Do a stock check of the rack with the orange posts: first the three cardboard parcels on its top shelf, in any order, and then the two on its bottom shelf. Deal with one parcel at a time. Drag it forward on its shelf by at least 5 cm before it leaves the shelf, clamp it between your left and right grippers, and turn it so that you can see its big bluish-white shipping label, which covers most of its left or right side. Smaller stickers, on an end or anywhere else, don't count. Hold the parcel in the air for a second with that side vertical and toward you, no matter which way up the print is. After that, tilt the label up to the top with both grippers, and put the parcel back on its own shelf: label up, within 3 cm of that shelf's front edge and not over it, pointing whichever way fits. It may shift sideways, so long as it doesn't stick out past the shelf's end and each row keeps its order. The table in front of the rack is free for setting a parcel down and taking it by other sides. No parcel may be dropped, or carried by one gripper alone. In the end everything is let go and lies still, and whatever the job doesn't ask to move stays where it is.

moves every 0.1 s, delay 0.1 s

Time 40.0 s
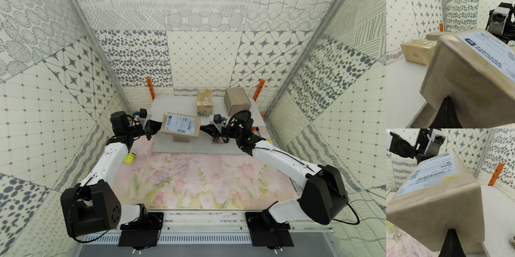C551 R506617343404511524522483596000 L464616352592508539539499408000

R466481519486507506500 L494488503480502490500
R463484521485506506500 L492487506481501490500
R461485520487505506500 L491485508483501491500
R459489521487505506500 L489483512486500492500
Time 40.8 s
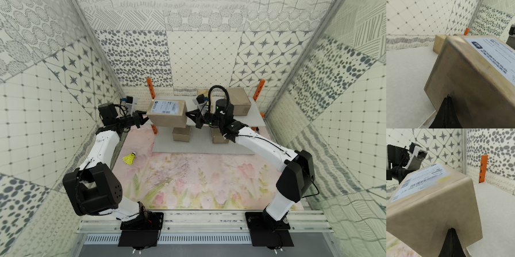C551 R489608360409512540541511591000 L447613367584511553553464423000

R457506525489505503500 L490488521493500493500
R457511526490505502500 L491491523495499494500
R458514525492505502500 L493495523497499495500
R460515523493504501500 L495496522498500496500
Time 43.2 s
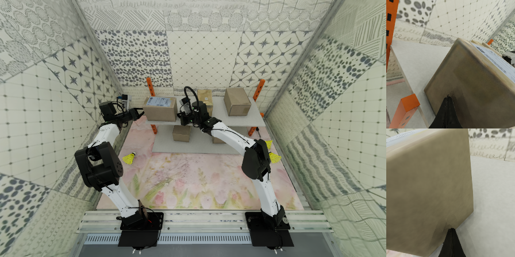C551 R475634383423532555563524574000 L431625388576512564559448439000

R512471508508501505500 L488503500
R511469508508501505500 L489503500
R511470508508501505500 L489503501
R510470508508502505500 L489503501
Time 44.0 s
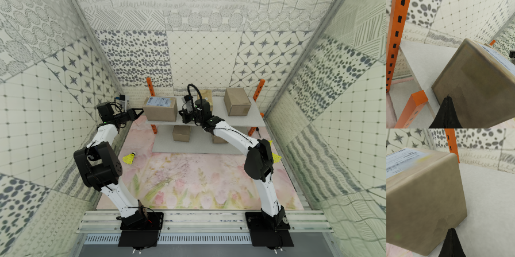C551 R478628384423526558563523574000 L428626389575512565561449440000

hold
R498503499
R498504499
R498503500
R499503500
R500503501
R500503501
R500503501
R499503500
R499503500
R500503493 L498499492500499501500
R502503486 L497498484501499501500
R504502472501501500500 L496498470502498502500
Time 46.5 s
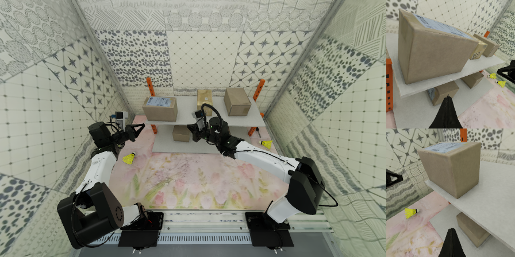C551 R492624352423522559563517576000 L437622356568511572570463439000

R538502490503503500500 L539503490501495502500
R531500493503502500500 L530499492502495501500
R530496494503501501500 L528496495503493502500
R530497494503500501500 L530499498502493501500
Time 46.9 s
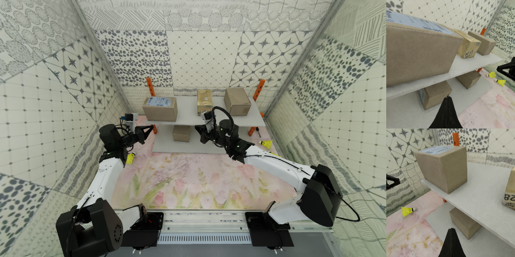C551 R502623350425520563566515574000 L449622352568511572571467438000

R536502494503500500500 L537502498502493501500
R529502495 L528501499502493501500
R527501495 L525500501502492501500
R528502496502498500500 L528499503502491501500
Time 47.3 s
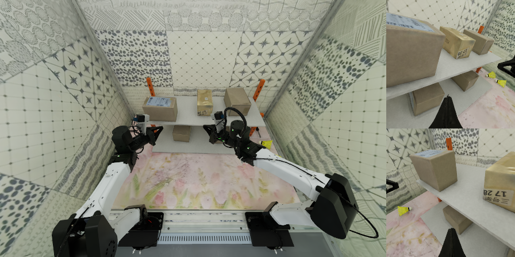C551 R513622350426518565567514573000 L462622351567512573572470438000

R533504496 L535500502502491501500
R527503497 L526500501502492501500
R525504495502498500500 L522499504503491501500
R527507495 L524498505503491500500
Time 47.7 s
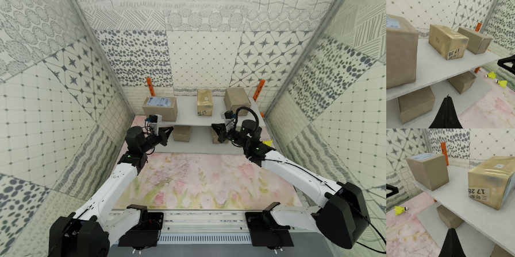C551 R523620351427516566568513572000 L475622351566513574574473438000

R533509497 L533498505504491501500
R527505498501498499500 L526499506503492500500
R525505497501497499500 L524498510503491500500
R525508497501497499500 L526493511504491500500
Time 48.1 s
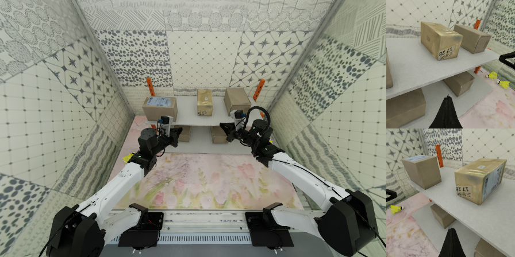C551 R534620352428515567569511572000 L486624350564514575576476440000

R530510498500497499500 L533489512506491500500
R525510498 L527487509506493499500
R523507498500497499500 L524486511506492499500
R525507498500497499500 L527486512506491499500
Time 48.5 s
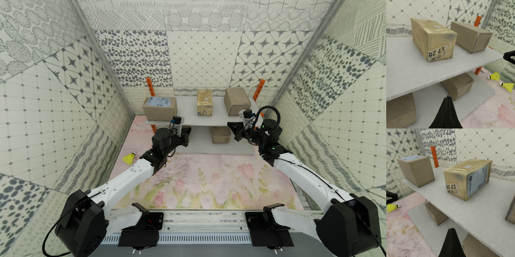C551 R544620353428514568570510571000 L498626352562516577578478441000

R530508500500497499500 L534486514507492500500
R525509500 L528488509506494500500
R522509500500496500500 L525489511506493500500
R523510502500496500500 L527488512506492500500
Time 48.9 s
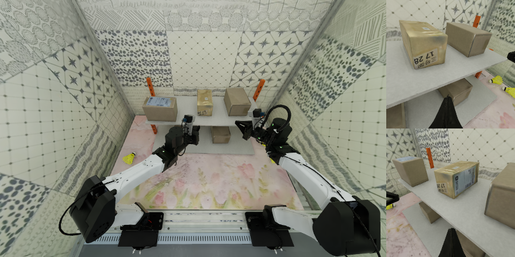C551 R555619355429513569570508571000 L510626355559515579581482444000

R529510506500497500500 L536487514507492500500
R523511507 L529490510506494500500
R521509508500497500500 L526492512506493501500
R523504510501497500500 L527491515506493501500
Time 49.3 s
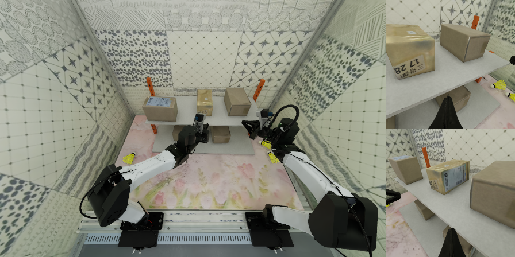C551 R564621357429513570571508570000 L521625358557514581582486445000

R529502514503497500500 L535489517506493501500
R524502512502498500500 L529492511505495501500
R521503514502497499500 L526495513504494501500
R521502516502497499500 L526496518504493502500
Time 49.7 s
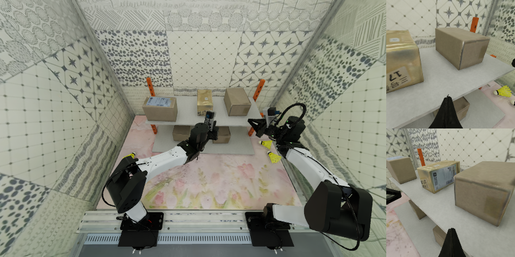C551 R573622361430511570571507570000 L532624362554512583584490447000

R527502522503498499500 L533496523505493503500
R523505517 L526501515503495503500
R517507518 L520505516502495505500
R512506519501498500500 L515504517502495505500
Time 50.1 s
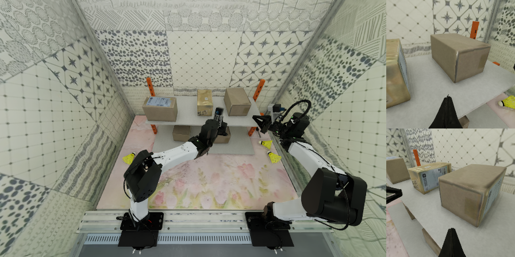C551 R581622367430510570571505570000 L541623369551509586586493450000

R512505521 L515501520502495504500
R512507519501500500500 L513505517502495504500
R510507516 L510507513501496504500
R508506513 L507507510500496504500
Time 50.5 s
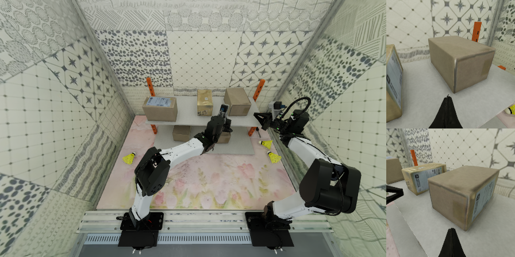C551 R585622372429509570570503571000 L546622375548508587588497452000

R507505512500500501500 L505506509500497503500
R505507511 L503504508500497503500
R505508511500500501500 L503505509500497502500
R505508511 L503506509500497502500
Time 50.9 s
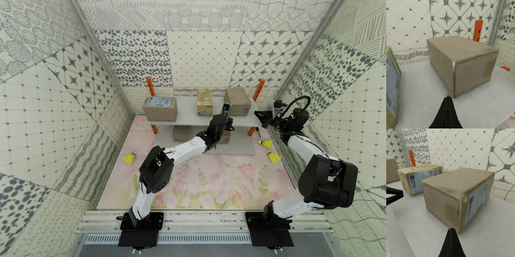C551 R586622376429508570571501571000 L549623377547508588588499453000

R505508512 L503507509500497502500
R504507510 L502508507500497503500
R503507507 L501506505500497502500
R502508504497500502500 L499505503500497502500
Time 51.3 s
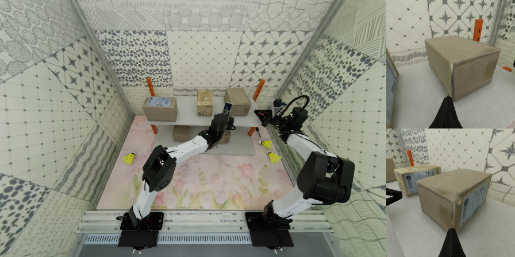C551 R587622378429507570571499571000 L550623379547508588588501453000

R502508504497500502500 L499504502
R502508504497500502500 L499504502
R502508504497500502500 L499504502
R502508503497500502500 L499504502
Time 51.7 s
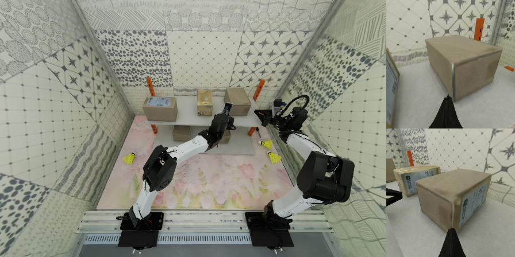C551 R587622379429507570571500571000 L550624379546508589589502454000

R501505501 L499503501
hold
hold
hold
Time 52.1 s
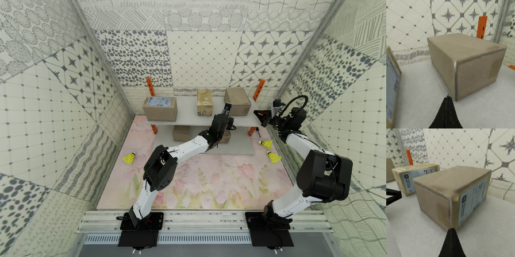C551 R587624379429507570571502571000 L550625380544509589590502456000

hold
R499501506 L501500506
R498502512 L502501512500502500500
R496503526499500500500 L504503524500503500500
R493506536498500500500 L504507534499504501500
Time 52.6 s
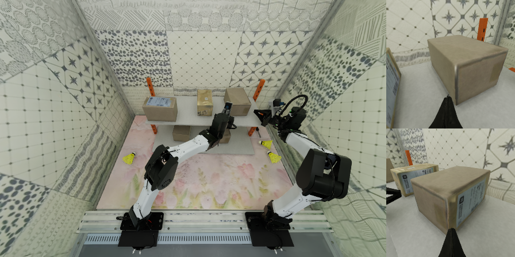C551 R588624381429507570571502571000 L550624382544508590590502456000

R491506538 L505508535498505501500
R488509533496501501500 L507510529498505502500
R488507521497502501500 L512509515498504502500
R489505511498503500500 L517507504498503501500
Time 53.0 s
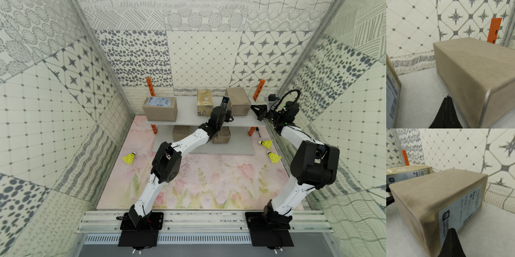C551 R586624392428507569569501572000 L549625395543507590590501457000

R484502504 L523506496498503501500
R479499501499501500500 L528506492498504501500
R478499494499497500500 L531503482499509500500
R479498486500494500500 L530501475500512500500
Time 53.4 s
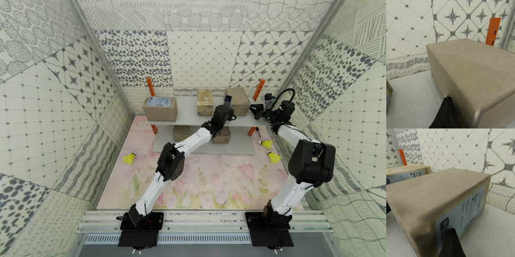C551 R583625394429507570570502571000 L554625397543508590590502456000

R479498473500491500500 L530502462500518500500
R479498463501489500500 L530502450499522500500
R479499451499487500500 L525501441499528501500
R480498444498484501500 L520490438501531499500
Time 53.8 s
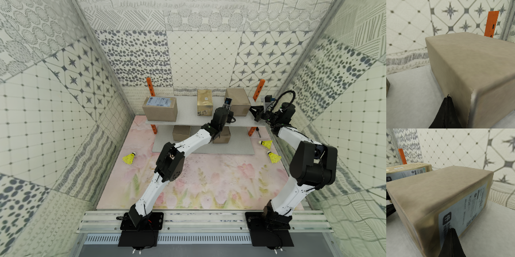C551 R583626390429508570570503571000 L554629393547510588588502453000

R480496453499485501500 L520481447503528497500
R481495451500485500500 L519475444504529495500
R482495449501485500500 L518474440504531494500
R481495454502486500500 L516473444504528494500
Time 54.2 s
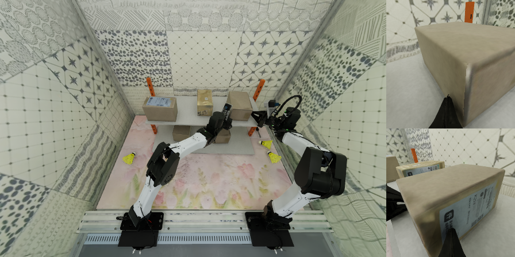C551 R583627377424508565565506576000 L554632381562514577577502437000

R482494455502486500500 L519471442505527494500
R484495457502488500500 L520471440505526493500
R490494466503491499500 L511469452506520493500
R495491477503494498500 L503468466506514494500
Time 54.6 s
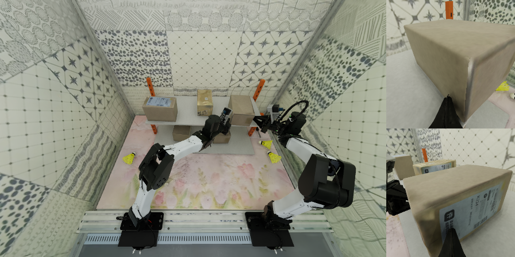C551 R583626367421507561561506579000 L554633372573515567568501426000

R503492490503496498500 L496468481505510494500
R510496498502498499500 L488469492505506495500
R508494512501499499500 L486471505504505495500
R506495523500500499500 L487475512504504496500
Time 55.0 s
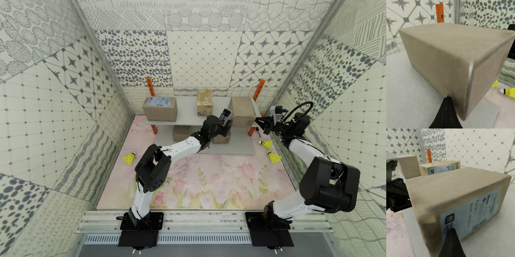C551 R584624366420507559559504580000 L554631370576514563564501423000

R503501522 L489478513503503496500
R500504520 L495479513503503497500
R498503518498502500500 L501489511501503498500
R497501518 L504497511
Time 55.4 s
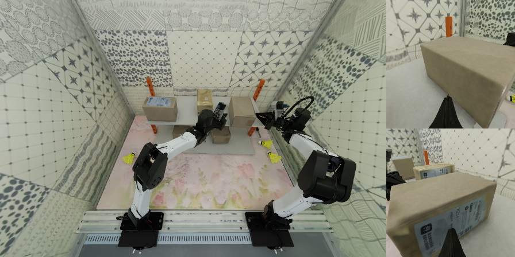C551 R587623373420506559559503581000 L549624377576509565565501424000

R496501516 L504503510499503501500
R497501514499501499500 L504504507498503501500
R497501512 L501502506
R497502511 L501499506
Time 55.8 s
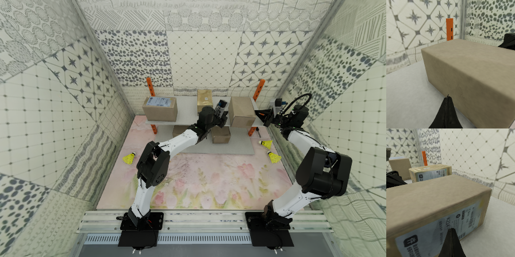C551 R587622377419506559559501581000 L550624380576509564564501423000

R496504511 L502499506
R496504511 L502500506500502500500
R497505510 L502501505
R497504507 L502502502
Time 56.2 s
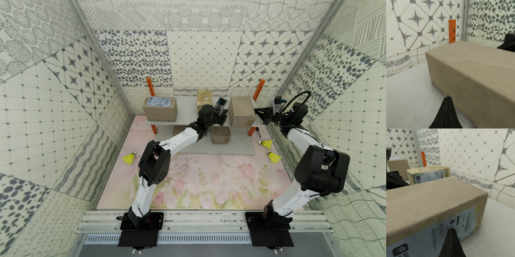C551 R587621380419506559559501581000 L550623383576509564564501423000

R497504505
R496505504 L501500498
R496505504 L501500498
R496505504 L501500498
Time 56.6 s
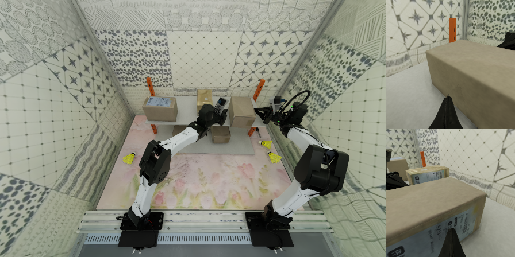C551 R587621381420507559559502581000 L550623383577510564564501423000

R497505503
R499503502
hold
hold
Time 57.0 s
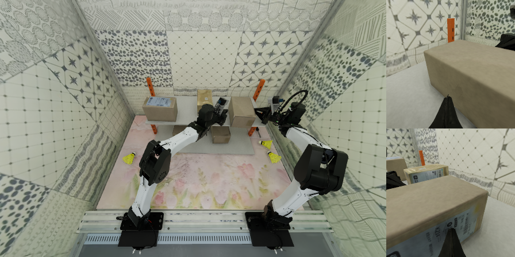C551 R586622381420508560560503580000 L551623383577510563563501422000

hold
hold
R502499497501500500500 L502500503500498499500
R505498495 L504501505499496499500
R502498495502501499500 L509501508499495499500
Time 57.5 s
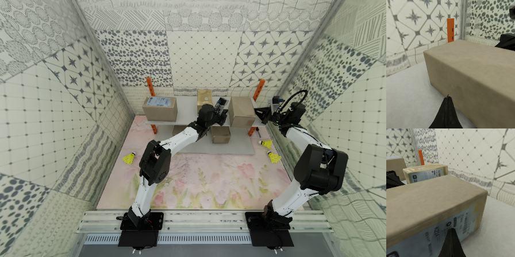C551 R586622382420508560560503580000 L551623383578509562563501422000

R498498495 L512501510499494499500
R491498496 L516502506498495499500
R486498495 L521504500498496500500
R480495489502497500500 L525503486497502500500
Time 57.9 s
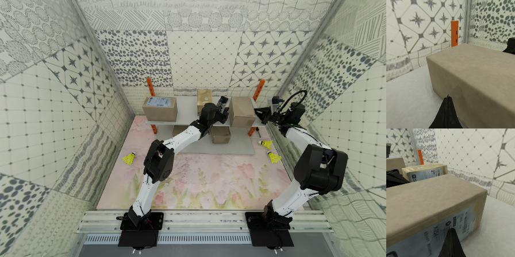C551 R585623382421508560561503579000 L554623387575508565566501424000

R478493483502493500500 L527501476497507500500
R481480475504490500500 L524494467498511500500
R482469469506488499500 L525488458500515500500
R482468457505486499500 L523478447501518500500
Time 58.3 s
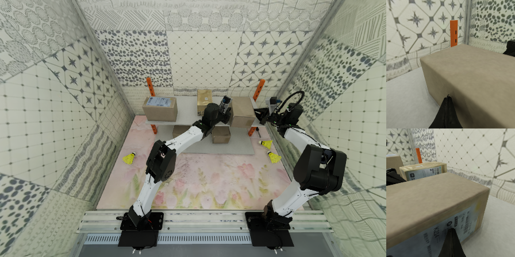C551 R584624382422509561562503579000 L556623386574508566567502425000

R481467447505485499500 L520469437502521499500
R481471448504485499500 L520466437503521499500
R478478444503484500500 L515463432505521497500
R475485441502484501500 L511463429506521497500
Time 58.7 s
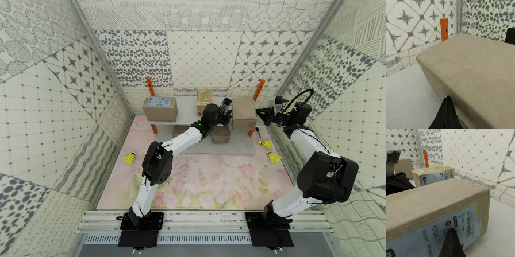C551 R584617373420510559559499581000 L556622379579512560561502421000

R474489440501484501500 L508465428506521496500
R471489439501483501500 L503463432507520495500
R466488439502482501500 L498463436507520494500
R463493437501482502500 L493465438508519494500
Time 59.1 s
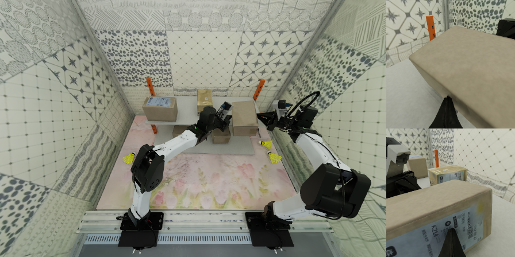C551 R580614359416512553553497585000 L552621365585516551551502414000

R468496449500485503500 L497464449508516494500
R467500450500485502500 L494466449509516494500
R465503448499485502500 L491469447509517494500
R464506445498485502500 L488473443508518495500
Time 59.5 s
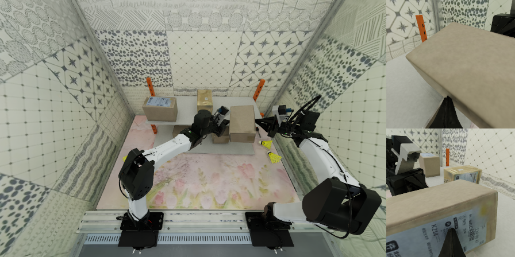C551 R575614350413513548548495588000 L548622357587518546546502411000

R463508444499486501500 L487475443508519495500
R463510446500486500500 L485478444508519496500
R463513449499487500500 L485483445507519497500
R463516453499487500500 L484488447507520498500
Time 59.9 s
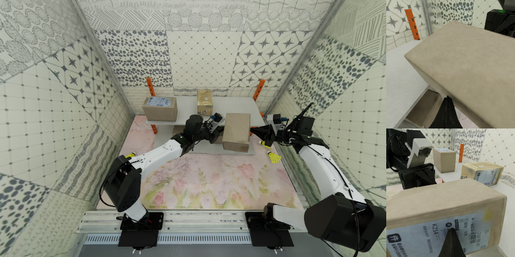C551 R567618338410517540540494591000 L539624347590521538538504408000

R463518456499488500500 L483493448508521498500
R466518461500489499500 L485495449507521498500
R468520466500490499500 L486500451507522498500
R469521470502491498500 L487501453508522498500
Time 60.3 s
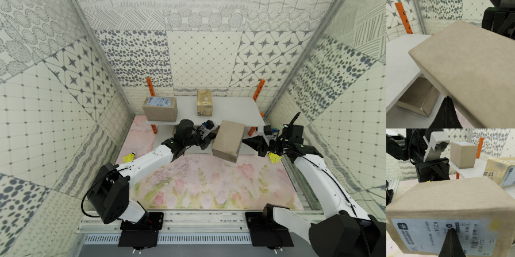C551 R556624326407520530530496595000 L530629340592524531531506405000

R470524473502492498500 L487503454508522499500
R471525478502494498500 L489508457507523499500
R474525484502495498500 L490513459507523499500
R475527488502496498500 L491518461506523499500
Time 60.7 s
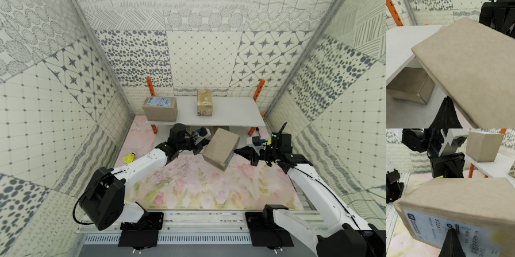C551 R547633317405524521521496598000 L523637336593528524522510403000

R482518494503498499500 L496511462504521498500
R483519497504499499500 L498511464505521498500
R483522499504500499500 L497514465505521498500
R479530498503500498500 L495523464504522499500
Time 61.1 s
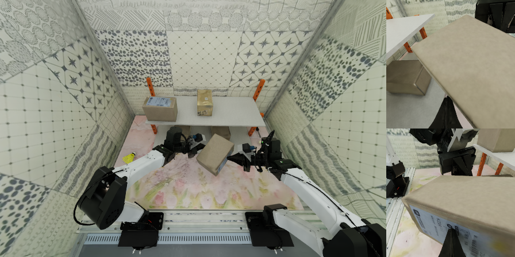C551 R540642313405527515516498599000 L517645334593532519515514402000

R485521501503501499500 L500518465502521498500
R487521505505502499500 L501523467502521498500
R487521508507502500500 L501527469503521498500
R484525507508501500500 L500533469503521498500
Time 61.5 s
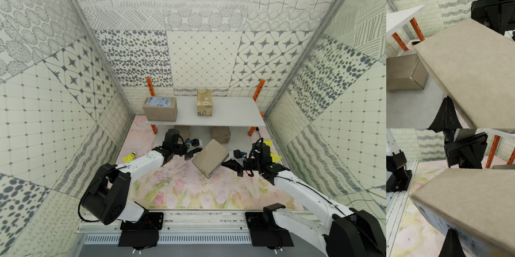C551 R535654310406532511513503599000 L513653333593535514507520402000

R485528508508501501500 L502537469503521498500
R487525511510501502500 L504537470504521498500
R489520513511502503500 L505533471504520497500
R491518514512502503500 L506533471502519497500
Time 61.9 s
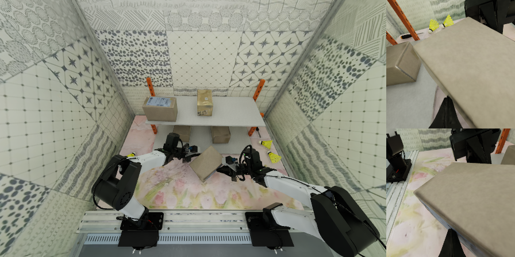C551 R531669308407537507511508599000 L511667333591540508498525403000

R492516515513502504500 L506534470501518497500
R494510512512501504500 L505527473500514497500
R495504509510501504500 L504520475498511497500
R500492500508499506500 L501505486499507497500
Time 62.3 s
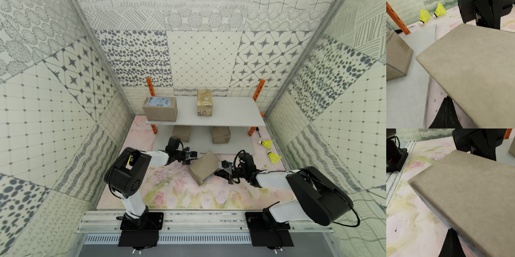C551 R530681308408539506510508599000 L510679334590543505491531405000

R506491490504497506500 L498499494499505498500
R515487492507497506500 L487498492500505498500
R522483494511495506500 L476498490501504498500
R531487501515494504500 L466498481505505498500
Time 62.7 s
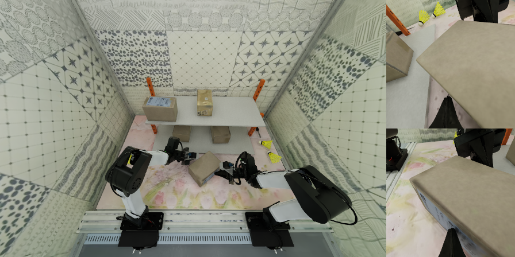C551 R532679309407536508510503599000 L508680334591542505489534406000

R535494502517492503500 L461497472509506498500
R525498498513492502500 L473494471507506498500
R522498498515490502500 L478493469510508498500
R522498499518490502500 L478494468512508498500
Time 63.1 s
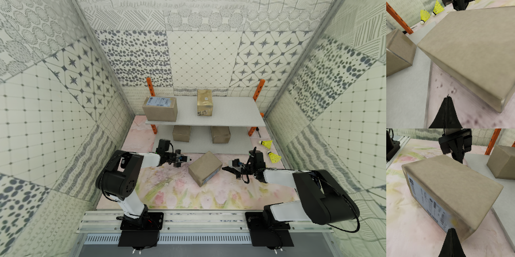C551 R542678314407535514509486599000 L497680332591542508489542410000

R523496506522490502500 L476497463514508498500
R522496509524491501500 L477497463516508498500
R514497507525490500500 L485496465517509498500
R509497508525491500500 L491497468518509498500
